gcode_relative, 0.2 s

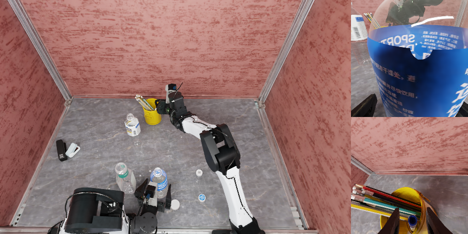R 587 16 140, 76 55 -35, 37 -81 -46, 34. L 187 4 78, 97 -23 -9, -23 -97 1, 91. Camera -121 -62 886, 63 0 -77, 1 -100 1

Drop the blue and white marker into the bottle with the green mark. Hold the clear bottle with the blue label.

T1 G91 G1 X0.4 Y0.1 Z0.2 A0.0 B0.0 C0.0 S31.7
T2 G91 G1 X-1.0 Y0.1 Z-0.5 A-0.1 B-0.1 C-0.2 S91.0
